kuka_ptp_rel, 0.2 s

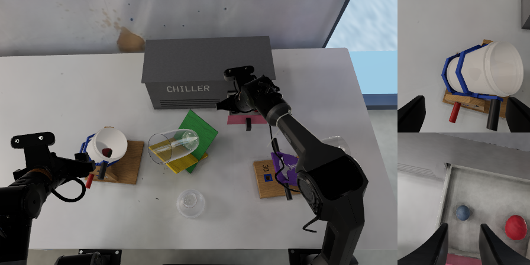R joints 27 117 -95 -5 50 16, 459 -114 125, 40 8 -91, 18 -98 -1, 28. L joints 6 49 -48 1 54 -1, 233 321 254, 63 11 -77, 13 -99 -4, 76. Camera 6 -18 852, 44 4 -90, 1 -100 -4

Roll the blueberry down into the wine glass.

R: PTP_REL {A1 -0.10, A2 1.16, A3 -0.01, A4 -0.05, A5 -1.07, A6 0.01}
R: GRIP(26.9)
